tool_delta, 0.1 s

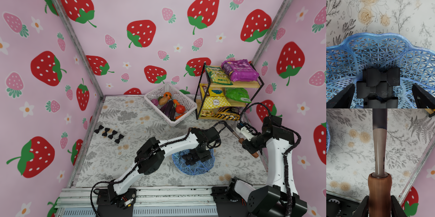R 435 705 327, 1 95 31, 88 -16 45, 30. L 224 824 336, 26 96 9, 36 -1 -93, 82. Camera 885, 0 77 63, 100 0 0

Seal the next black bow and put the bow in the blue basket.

R500500500500500500482 L489495514501495499499
